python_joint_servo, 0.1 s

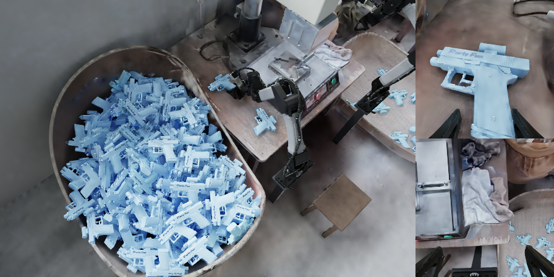R joints -14 78 97 -84 -5 -12, 273 -373 304, 44 -1 -90, -1 -100 0, 93. L joints -17 129 71 22 -23 -13, 547 222 20, 83 15 -54, 16 -99 -3, 61. Camera -111 961 1319, 35 -30 -89, -65 -76 0
right.servo_j([-0.242, 1.354, 1.694, -1.468, -0.094, -0.212])
right.gripper.move(0.093)
left.servo_j([-0.291, 2.249, 1.236, 0.387, -0.396, -0.235])
left.gripper.move(0.061)

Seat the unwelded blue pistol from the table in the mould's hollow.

left.servo_j([-0.290, 1.978, 1.072, 0.335, -0.328, -0.189])
left.gripper.move(0.080)
